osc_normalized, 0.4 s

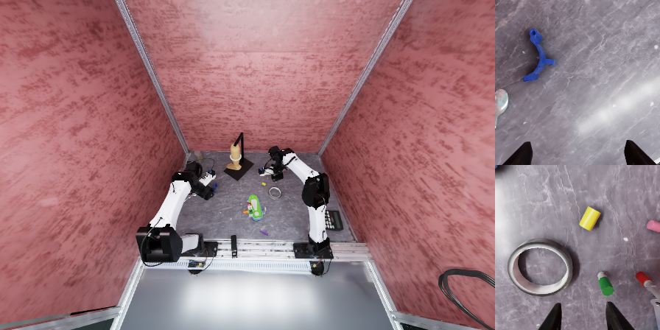R 399 -127 113, 6 6 -100, 100 1 6, 36. L 256 279 167, 26 -18 -95, -51 -86 2, 74. Camera -130 52 873, 64 0 -77, 1 -100 1

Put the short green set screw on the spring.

[0.104, -0.160, -0.094, 0.125, 0.031, -0.183, 0.24, 0.000, 0.000, 0.000, 0.000, 0.000, 0.000, -0.59]
